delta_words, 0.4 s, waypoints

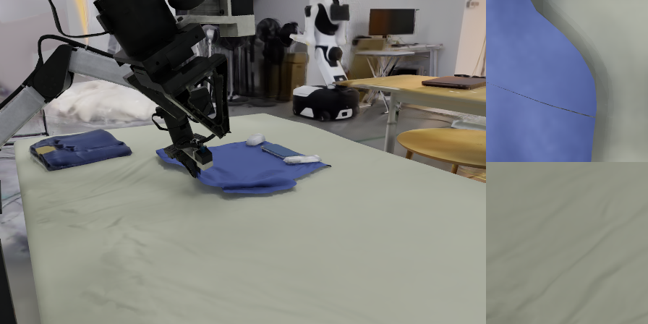R -50 86 432, 43 87 26, 52 0 -85, 92. L -126 359 1036, 26 96 14, -79 30 -54, 9. Camera 402, 0 30 95, 100 0 0

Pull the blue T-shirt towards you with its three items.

R right 0 L left 10 up 1 near 21 tipaway 0 close 9
